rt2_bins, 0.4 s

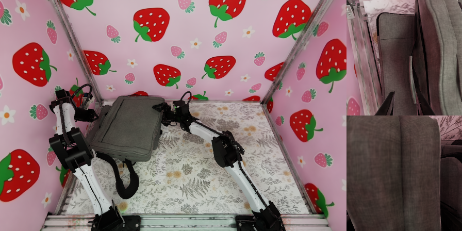R 560 161 103, 45 85 -27, -11 -24 -96, 90. L 494 500 140, 50 -24 -83, -22 -96 15, 26. Camera -115 84 879, 65 -2 -76, -1 -100 2

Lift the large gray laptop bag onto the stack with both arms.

0 125 130 128 127 127 131 8 127 128 128 129 128 129 180
